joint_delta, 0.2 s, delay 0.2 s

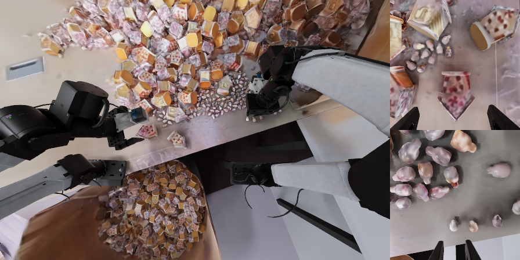R joints 6 96 59 -63 -1 5, 234 -281 48, -17 -1 -99, 1 -100 0, 25. L joints -36 57 35 -45 15 31, 150 146 88, 15 -42 -90, -94 -33 0, 78. Camera 69 -57 528, 19 0 -98, 3 -100 1

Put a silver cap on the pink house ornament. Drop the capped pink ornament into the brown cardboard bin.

R503496484514499507499 L493509486521502501499
